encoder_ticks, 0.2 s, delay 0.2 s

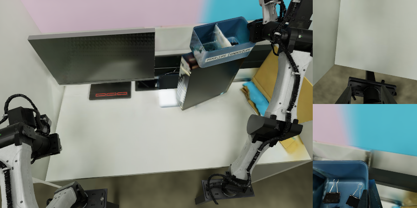R joints -19 114 148 -63 -28 -15, 491 -395 435, 88 18 -44, 21 -98 1, 3. L joints 19 61 66 -85 1 8, 165 366 192, 18 5 -98, 20 -98 -1, 40. Camera -86 -10 889, 51 -3 -86, -8 -100 -1
1834,3345,3734,1327,1735,1875,3,2266,2741,2803,1081,2056,2135,40

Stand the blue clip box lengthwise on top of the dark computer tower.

1834,3364,3733,1334,1735,1877,0,2266,2741,2803,1081,2055,2135,40
